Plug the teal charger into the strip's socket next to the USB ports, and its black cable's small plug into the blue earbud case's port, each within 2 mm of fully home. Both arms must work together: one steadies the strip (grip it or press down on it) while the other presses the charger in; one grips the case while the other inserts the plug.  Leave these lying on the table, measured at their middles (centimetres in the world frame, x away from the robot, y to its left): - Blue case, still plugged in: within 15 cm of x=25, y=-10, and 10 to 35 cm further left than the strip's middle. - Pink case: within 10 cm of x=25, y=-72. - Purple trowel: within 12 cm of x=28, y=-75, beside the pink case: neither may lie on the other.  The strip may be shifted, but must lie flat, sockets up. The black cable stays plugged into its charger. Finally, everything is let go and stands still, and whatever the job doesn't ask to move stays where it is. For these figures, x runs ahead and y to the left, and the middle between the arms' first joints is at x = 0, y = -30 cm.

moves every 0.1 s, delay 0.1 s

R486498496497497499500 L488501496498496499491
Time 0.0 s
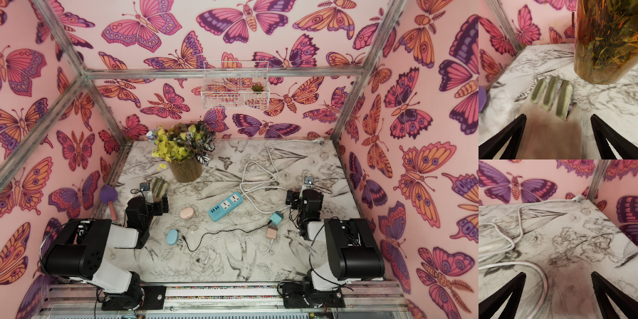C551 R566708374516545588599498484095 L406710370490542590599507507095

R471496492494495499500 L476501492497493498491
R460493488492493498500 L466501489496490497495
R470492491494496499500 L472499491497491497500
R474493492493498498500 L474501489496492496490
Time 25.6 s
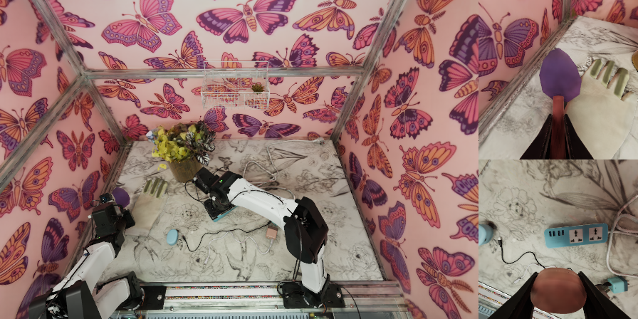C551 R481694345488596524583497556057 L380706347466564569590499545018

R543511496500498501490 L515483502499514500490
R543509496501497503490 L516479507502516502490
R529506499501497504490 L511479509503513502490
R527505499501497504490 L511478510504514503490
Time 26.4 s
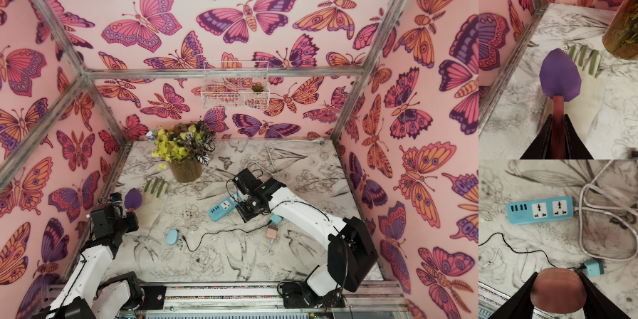C551 R510694343485595529585497553057 L391705345487569571598498519018

R530511496499497502490 L513475512507516502490
R539514492498497502490 L515474512507518502490
R530512494498497501490 L510474511508514503490
R527511493499496502490 L512475510508514503490
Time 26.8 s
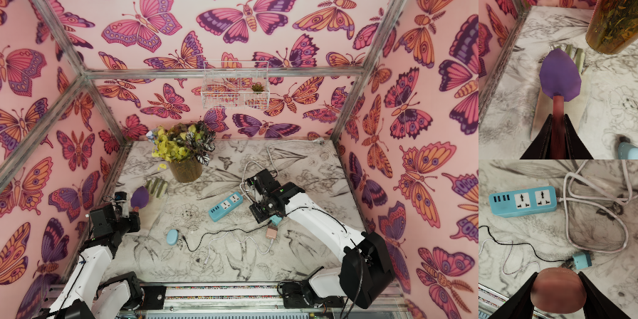C551 R520694343484594530585498552057 L395704345497569573600497507018

R528514491498495501490 L515476509508515503490
R538517489497496501490 L519476509507517502490
R528514492497497501490 L514477510507514502490
R527514490496495501490 L518476510507515502490
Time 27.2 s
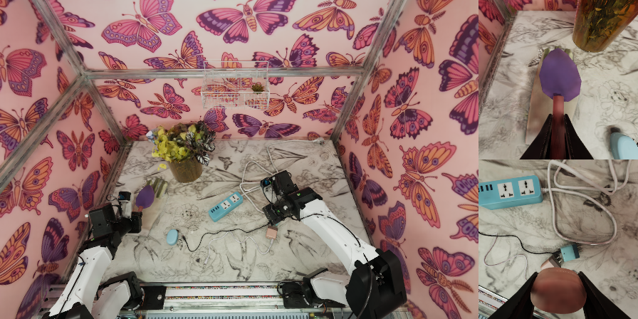C551 R531695342484593532586498551057 L400703345506568574600496496018

R529516488495495501490 L522477509507515502490
R538519485495496501490 L527477509507517502490
R527516486495496501490 L519477509508513502490
R524516485495494501490 L520477508508513502490
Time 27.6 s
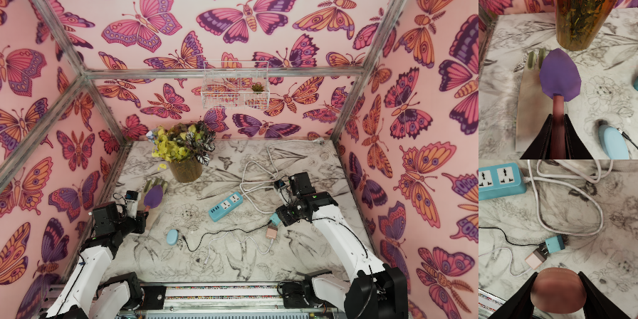C551 R545696340485593533587497549057 L407702345517567572598496481018

R526516486495493502490 L523476508508514502490
R536519484495495502490 L530476508508516501490
R525516485495495502490 L522477508508512501490
R521516485496493503490 L523477508508511501490
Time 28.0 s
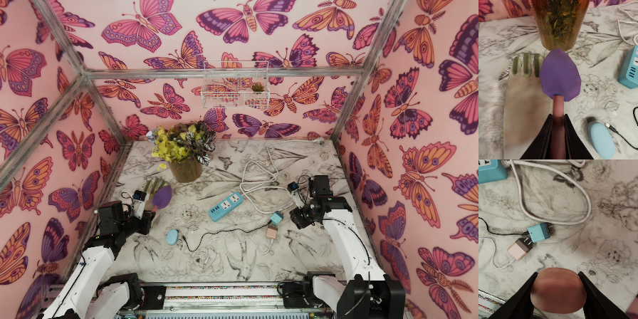C551 R555698339486593533588496548057 L414701345525567570595496470018

R522516486496492504490 L527478507508512501490
R533517484496495504490 L534478507507514501490
R521516486495494504490 L523478508507509501490
R518517487495492505490 L523478509507507500490
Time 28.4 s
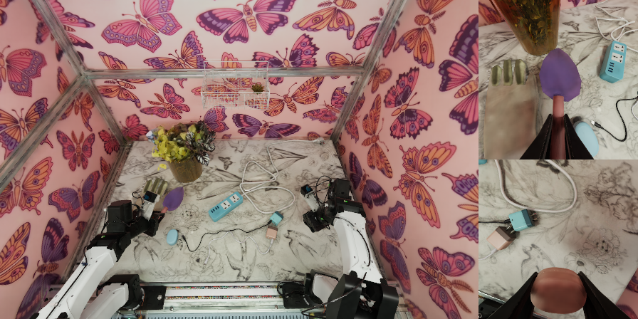C551 R567699336488593534588495547057 L424701343535566566590497456018

R520518487495492506490 L527479509507507500490
R530517487496495506490 L535479509507509499490
R519513490497494506490 L525478511508506499490
R518511493499493506490 L526475514509504498490
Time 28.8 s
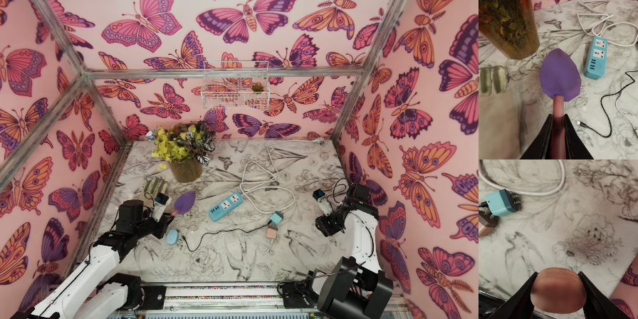C551 R579703333488595530589497546057 L435702340543568560583496444018

R521510495500493506490 L532474514509505498490
R530512493500495506490 L542474513509507498490
R519511495500495506490 L530475514509504497490
R510519496500494505490 L529474516510502497490
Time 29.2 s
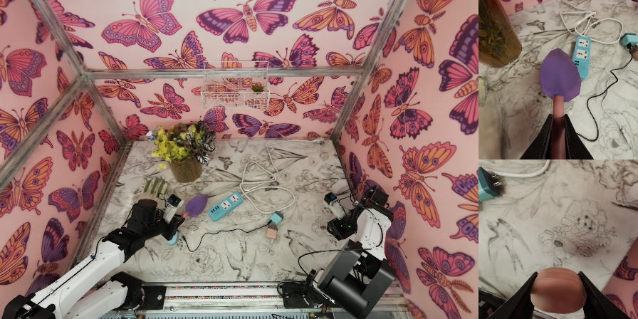C551 R590705330487595529588498547057 L446702339548568555577497436018

R506528498501494505490 L534474516510503496490
R509537497501496506490 L545475514509506496490
R504534495500497507490 L534474516509503495490
R498529497501497506490 L534474517509502494490
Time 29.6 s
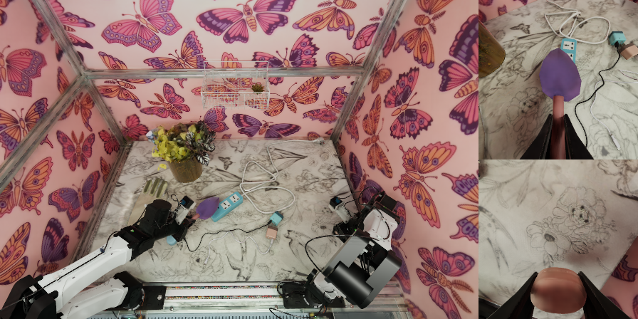C551 R594710330487595528587497550057 L455702338551569552573498431018

R494524500502497505490 L539473517509503494490
R493527499501498506490 L548475515509505494490
R491524497500498507490 L538475515509503494490
R490520497500499508490 L538475516509502493490
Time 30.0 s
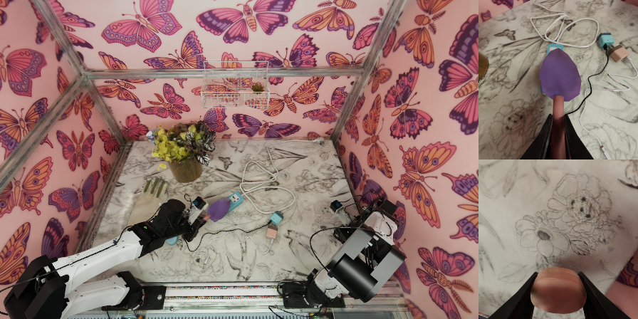C551 R596716330487595529586496551057 L465703337554569548568499426018

R489516497500499507490 L542474517508502493490
R488517497500499508490 L551475516508504493490
R487517495499499508490 L541475515507503493490
R486516495499499509490 L540477515507502493490
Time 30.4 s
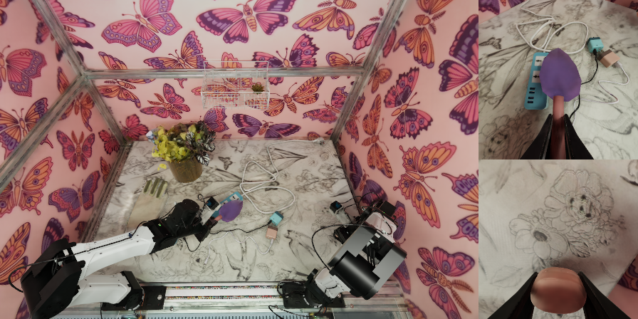C551 R597718331488595530586495551057 L478703337558569545562499422018

R486515495499499508490 L543478515507502493490
R486516495499499508490 L551480515507503493490
R486515494499499509490 L542479513507503493490
R486514494499499509490 L542478514506502493490
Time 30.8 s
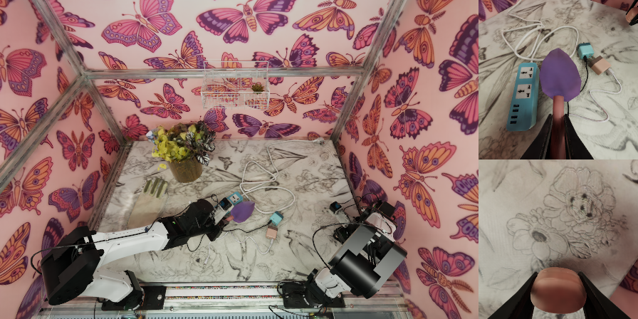C551 R597718331488595530586494552057 L487704337559569542559499419018

R486513494499499509490 L545478515506502493490
R486512495499499508490 L554481515506503493490
R486512494499500508490 L542483511505502493490
R486512494499500508522 L541484511505502493490
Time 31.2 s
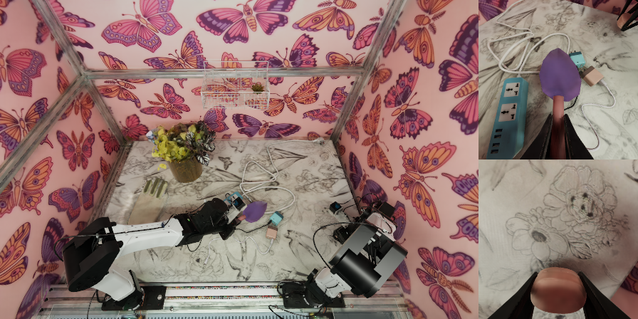C551 R597719331488595530585494552057 L499704337561568540555500416018

R486512494499500509522 L544483513505502493490
R486512494499499509518 L554483514505502493490
R486512494499499509500 L544483512505502493490
R485497494499500509500 L542484511505501493490
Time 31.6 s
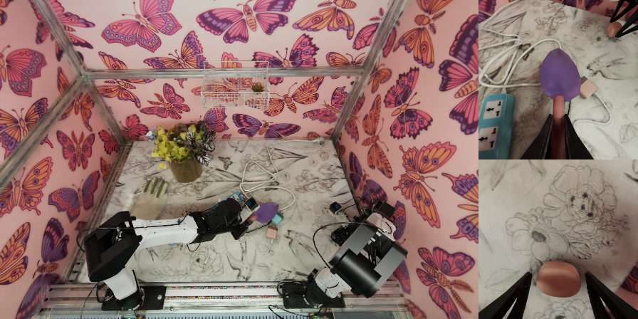C551 R597719331488595530585494552078 L512705337564567537551500414018

R484482495499500509500 L544485512504501494490
R485468495499501509500 L553487514504502494490
R487472497500501508500 L542488510504502495490
R483472495500503510500 L538491508503502496490
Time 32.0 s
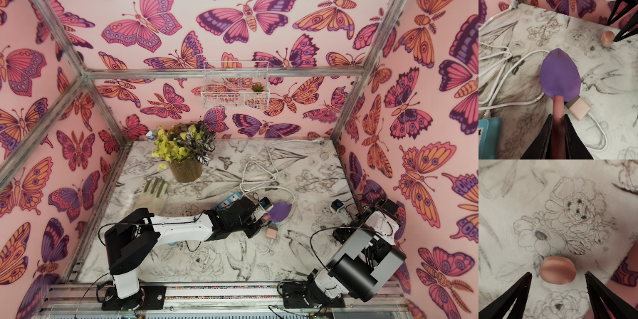C551 R597712331489594531585493552078 L523704339566565537549500413018

R478474493499505512500 L539493508502502497490
R478466495501506512500 L550492510503502496490
R481473497501505511500 L539493508502502496490
R479473498501505512500 L537495506502502497490
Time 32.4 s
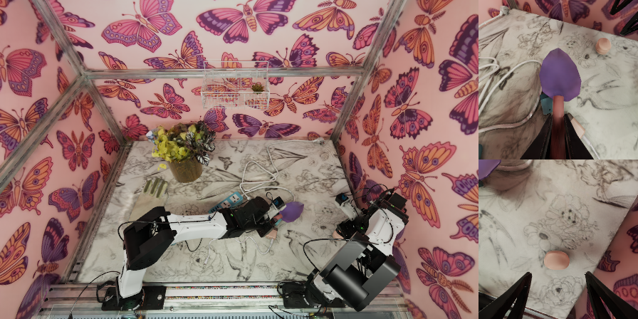C551 R597700331490593535587491548078 L534705339568565535545500411018

R477473497501506513500 L539496507502502498490
R477465499502507513500 L549495509502502497490
R480473499502505511500 L538495506502502497490
R480473500502506512500 L535498504501502498490
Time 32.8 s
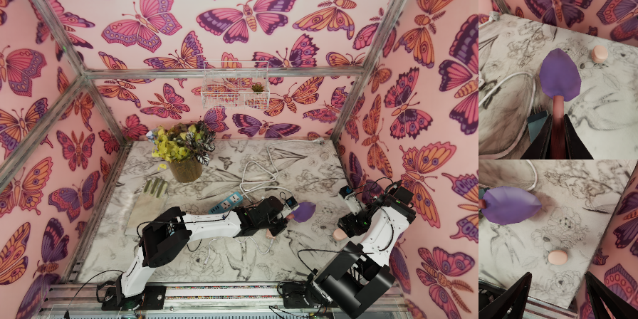C551 R595689332491592539590491542078 L546706340570564533543500410018

R480473499501506513500 L536500506501502498490
R480465501502507512500 L546499508501503497490
R483473501502505511500 L535500506501502498490
R484489499501503511500 L531509504501502499490
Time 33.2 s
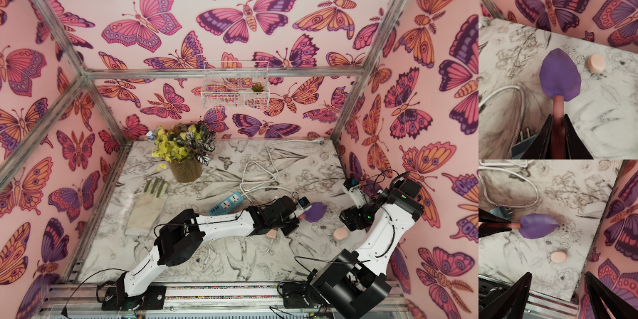C551 R592676333492589544593491536078 L559708341571563531540500408018

R485503497498502511500 L529515504501502499490
R488508498498501510500 L532516506501502498490
R490507500499500509500 L525519506
R491507500499500508500 L517518505
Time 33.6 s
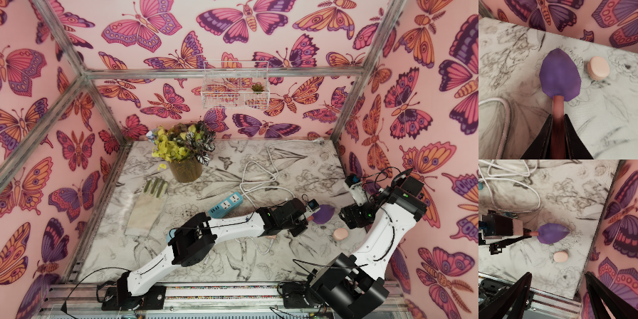C551 R591675332490589544594493534078 L566714341571564530539500408018

R491507500499500508500 L513513505
R491507500499500508500 L513507505501501497490
R491507501499500508500 L513502505502501496490
R491507501499499508500 L512501505502501496490
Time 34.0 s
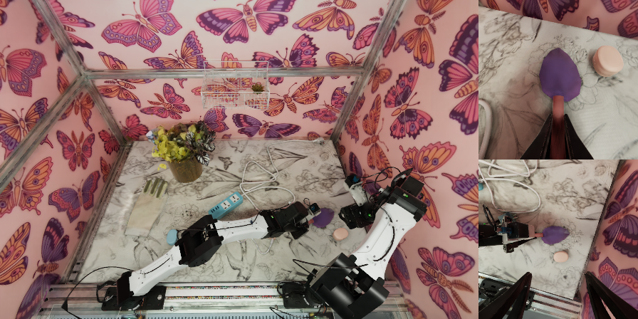C551 R591675332490589544594494534078 L567721342570566529539501408018

R492507500499499507500 L511503504502501496490
R493507500499499507500 L511506505502501496490
R493507500499499506500 L511508504501501497490
R494507500499499506500 L510509504501501497490
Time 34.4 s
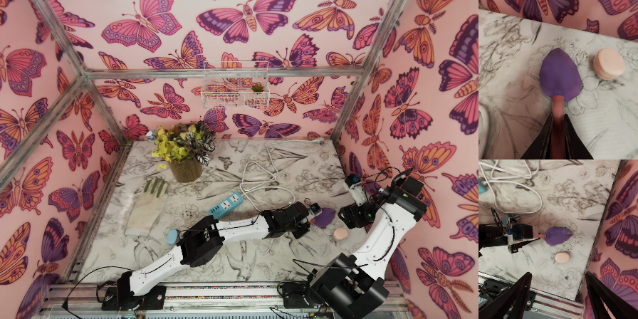C551 R590675332488589544594495534078 L569721342571564530539501408018

R494507500499500506500 L508508503
R494507500499499506500 L505508502
R494507500499499506500 L505508502
R494507500499500506500 L505508502
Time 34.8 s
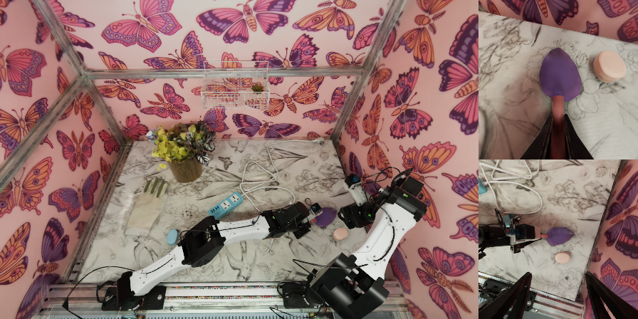C551 R590675332488589544594495534078 L570721342572563530538500408018

R495507500499500505500 L505508502
R495507500499500505500 L504508502
R495507500499499505500 L504508502
R495507500499499505500 L503507501
R495507500499499505500 L502507501
R495507500499499505500 L502507501
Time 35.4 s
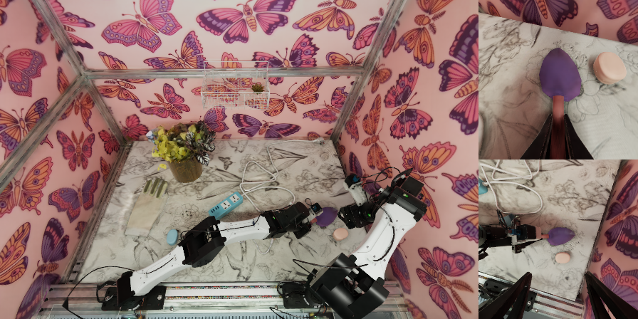C551 R590675332488589544594496534078 L571721343572562530538500408018

R495507500499499505500 L502507501
R495507500498500505500 L501507501
R496507500498500504500 L501507501
R498504500499500503500 L501507501
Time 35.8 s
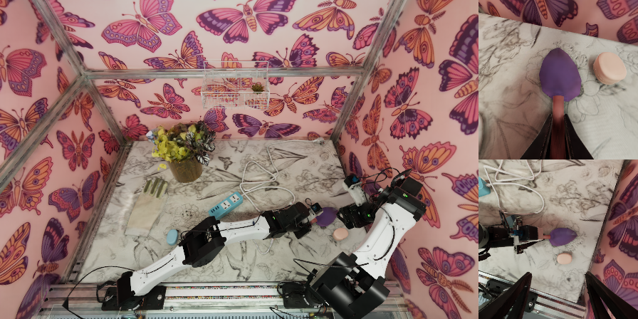C551 R589676332486589544594498535078 L571721343572562530538500408018

R498503500 L501507501
R499502500 L501507501
R499503499 L501507501
R499503499 L501507501
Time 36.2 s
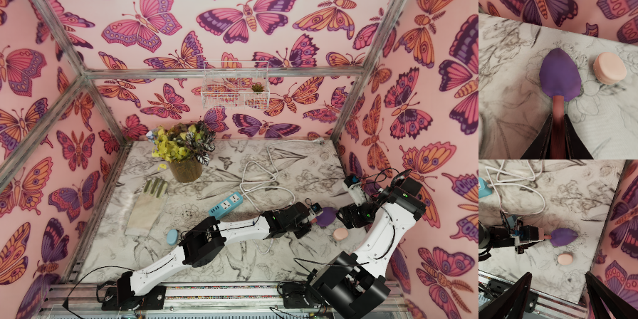C551 R589676332485588544594499535078 L571721343573562530538500408018

R499503499 L501507501
R499502500 L501507501
R499502500 L501507501
R500502500 L500506501
R500502499 L499506500
R500502499 L498506500
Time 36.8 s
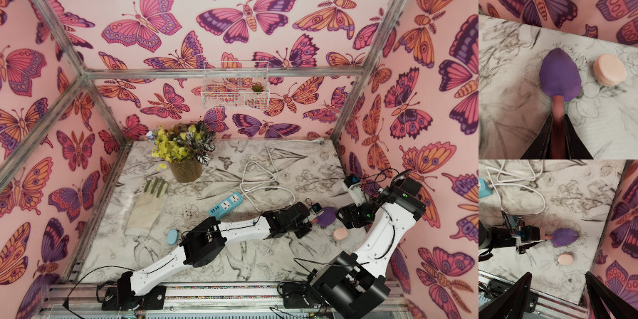C551 R589676332484588544594499535078 L572722343573561530538500407018

L498506500
L498506500500500502529
L498507500500500502529
L498506500500500502524
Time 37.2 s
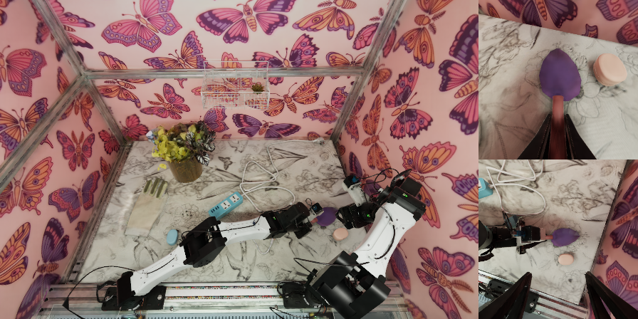C551 R589676332484588544594500535078 L572722343573561530538500407034

L497504501
L497504501
L497504501
L493490500
L488476498
L483462496
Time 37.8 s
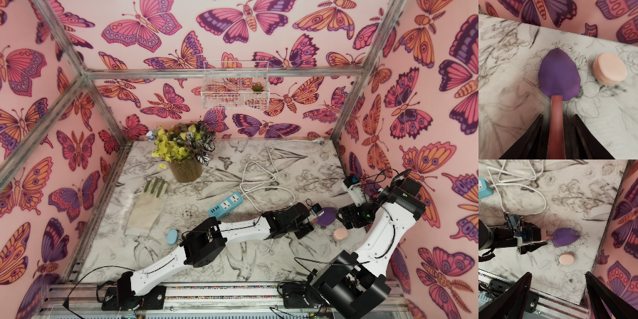C551 R589677332483588544594500535078 L572722343573561530538500407046

L475452494
L472442495
L476436497502500496500
L475437498496496493500
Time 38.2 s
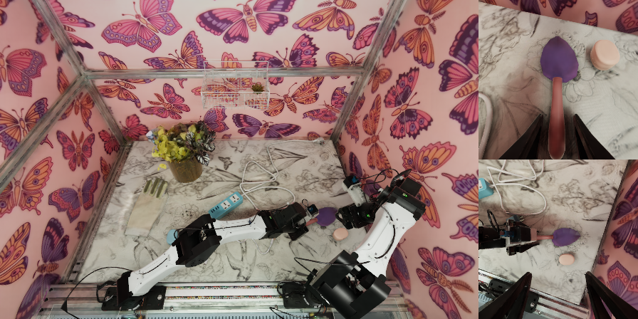C551 R589677332483588543594500535078 L563718339568568528538500407046

L472445499490491492500
R485502502501501500495 L465456500484486492506
R470504504503501501495 L461461503481483492506
R473502504503502500500 L472465505486486493500
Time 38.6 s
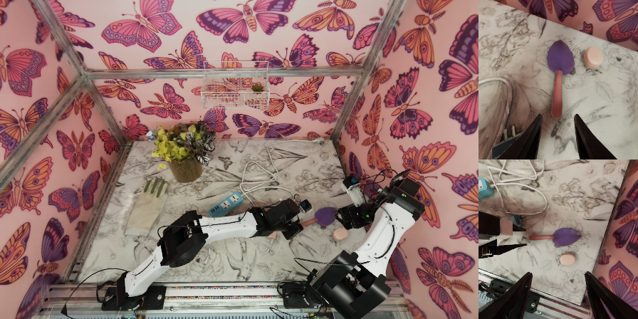C551 R586678332482589543593502535075 L555711337568569526544490411049

R473497506506504499494 L472464504485485492500
R473497509507506499494 L469465502484484492500
R478499508505505499500 L472469500487487493500
R477498508505507499493 L470466502487486493506
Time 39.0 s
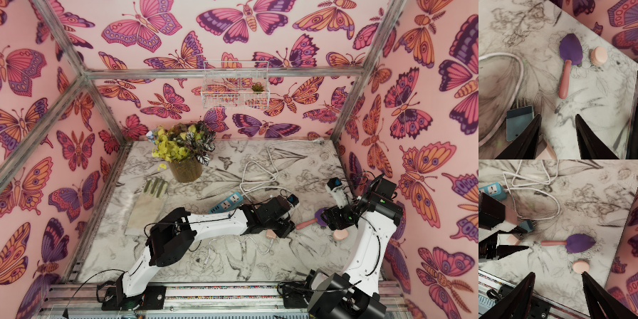C551 R572680332478587544592504538068 L544708336564573523557475422051

R477498510506508498493 L468465503486484492506
R481500509505507498500 L472470502488487493500
R480498509506508498494 L469470502487485493500
R479498512507510498494 L467470501485484493500
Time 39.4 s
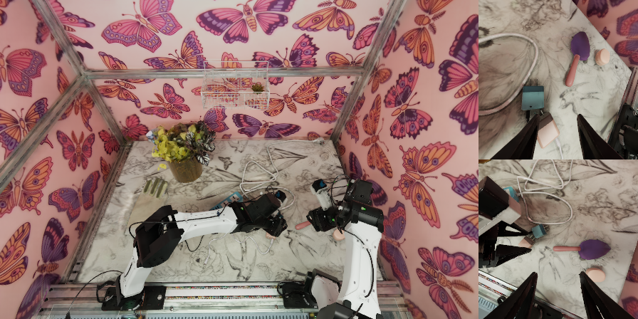C551 R563681333478586547593504537059 L536705336563574522566464434056

R483498511507508498500 L472473500488487495500
R481497511508509499494 L469472500487485495505
R480496513509510499494 L466473500486483494505
R483496513508508499500 L470478498488487495500
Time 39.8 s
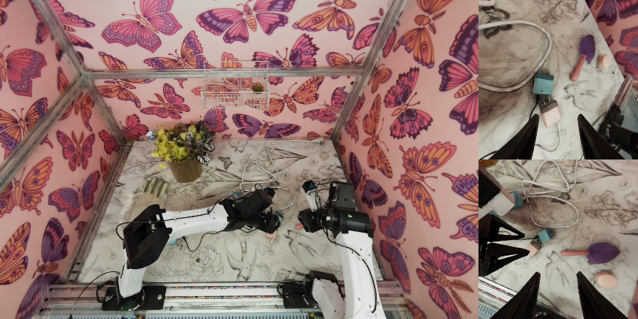C551 R552683333477585548593503538051 L528703335561577520574455449060

R481495513509509499494 L467477500487485495500
R479495515511511500494 L465476500486483495500
R481494513510508500500 L470480498489486496500
R480494514511509501494 L466479498488484496506
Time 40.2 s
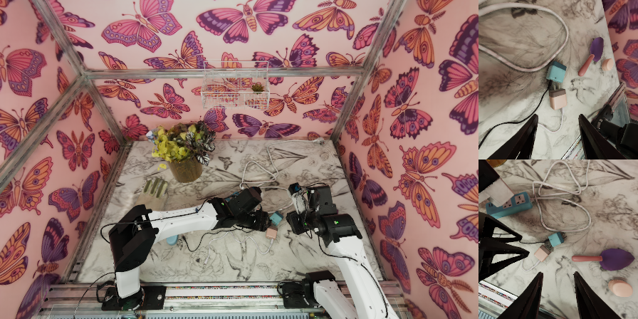C551 R541686332475584548591503541046 L518702335558579518580449467060

R478492517512511502494 L465480497487483496506
R480493514511508501500 L469483497489486497500
R478493514512508503500 L466482498488484497500
R475493516513509503500 L463483497486482497500
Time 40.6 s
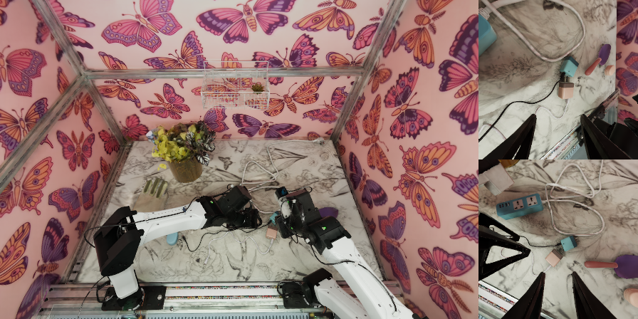C551 R534688332476583551592502540040 L511700334557581517582446482066

R478492514512507503500 L468486497489486498500
R474492514512507504495 L465486497488484498500
R472492515513508505495 L463487495487482498500
R476492513511506504500 L468489494489485498500
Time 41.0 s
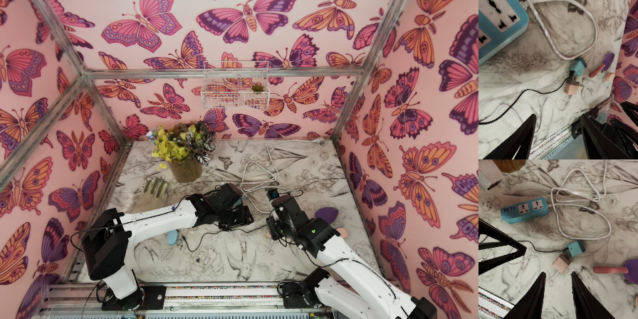C551 R526690331476581554591500541037 L502699333554583515584445501066

R473491513512506506500 L465488495488484498505
R469490513513506507500 L463489495487482498505
R474490512512505506500 L468491495490485499500
R470491510512504506500 L465491494489483499500
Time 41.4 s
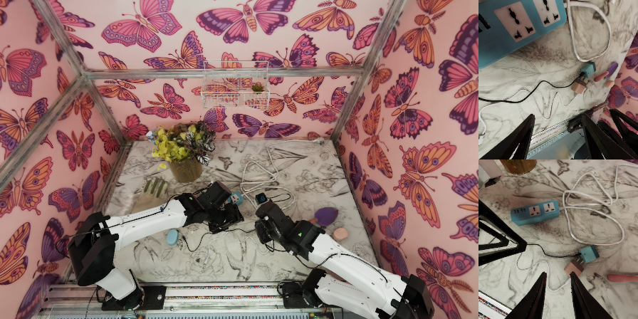C551 R516692330474579556590499544036 L493699333551585513582447521070

R467490510513504507500 L463491492488482499500
R471490510512504507500 L468493493490485499500
R469492509511504508500 L464493493489483500500
R466491509512504509500 L463494492488482500500
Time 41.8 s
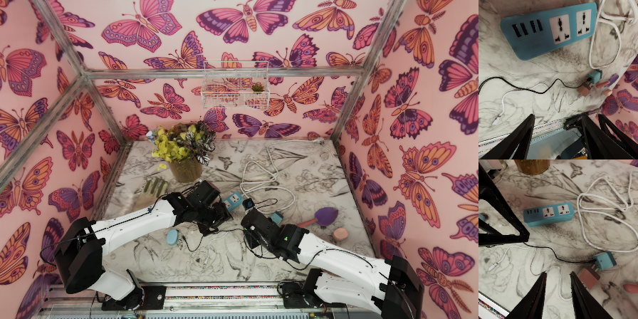C551 R507695329471576558589498546036 L483698332549587511577451541070

R470490508511503508500 L468495492490485500500
R467491506511502509494 L464495491489483500506
R464490506512502510494 L462496490488482501506
R469489506511502509500 L468497490490485501500
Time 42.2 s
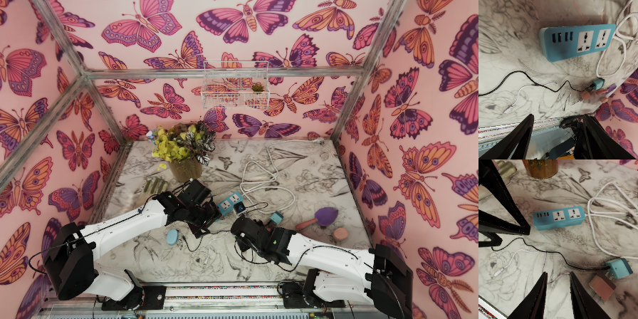C551 R499697327468574559587498550032 L475699331546588510571457555074

R466491505511501509500 L465497490489483501500
R462489505511501510500 L463498488488482501500
R467489505510502509500 L467497490490484501500
R464489505510501510500 L465497489489483501500
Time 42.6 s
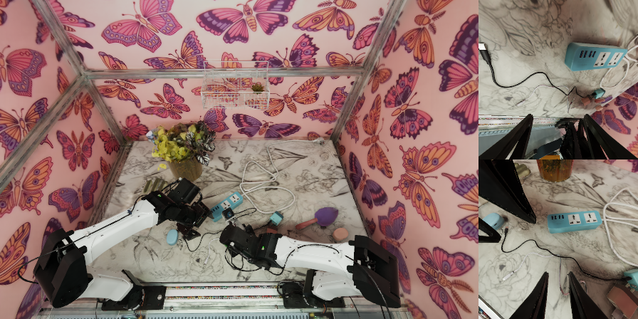C551 R488702324464572559583496555031 L464699330543590508559466573075

R458485506511501512500 L463499487488482502500
R463482506510502512500 L468500488490485502500
R458483505510502512500 L466501486489483502505
R454481506510502513500 L464502486488481502505
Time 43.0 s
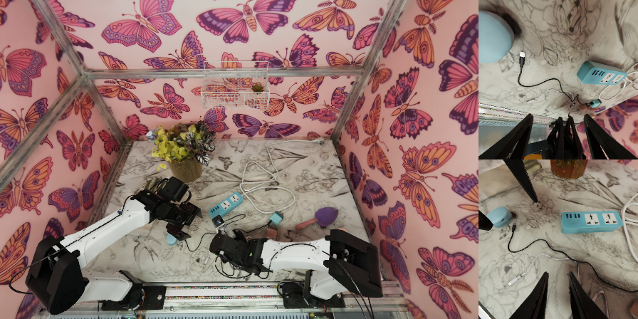C551 R482706322461570560581495558031 L457700330540591506549473583076

R459480507510502512500 L469501487490484502500
R458484507509503512495 L467503487490483502500
R456486507509503512495 L466506486489482503500
R461484507508503511500 L471505487491484502500
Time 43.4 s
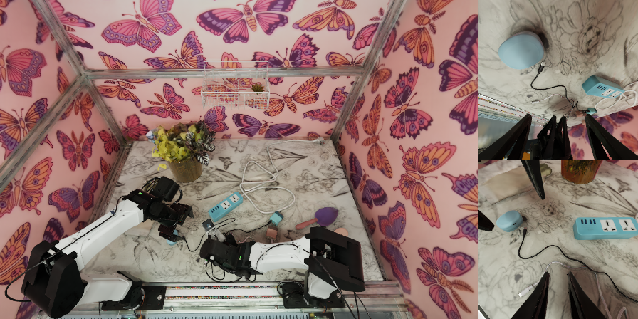C551 R471709321457567561579495561026 L447702329537593504533483593079

R462486506507503511500 L472507487491484503500
R465485507507504511500 L475507487492485503500
R462486507507504511500 L472508489492484503500
R470486506506504510500 L479505489494488502500
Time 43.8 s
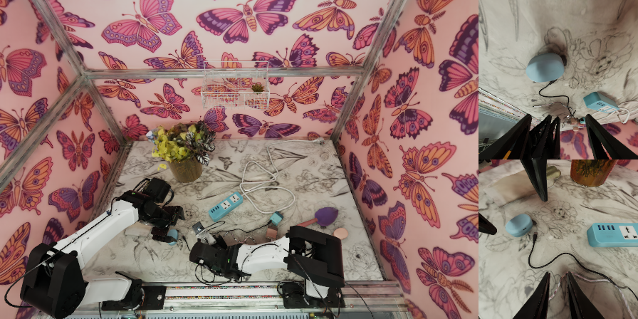C551 R462712320455566561578495562026 L440705328535594502519491598079

R474484507506505510500 L482505489494490502500
R476483508506505510500 L484505489495491503500
R475484507506505510500 L483505490495490503500
R477486507505505509500 L485506489495491503500
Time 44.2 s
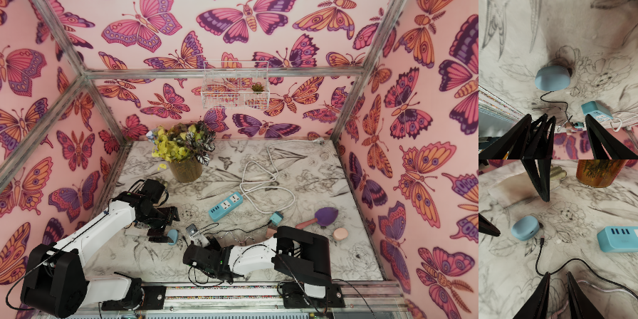C551 R458713320455565561578495563026 L437706328534594502512494599079

R479485507505505509500 L486505490495492503500
R480484507505505509500 L486505490495493503500
R480484507505505509500 L486505491495493503500
R480485506505505509500 L486506490495493503500
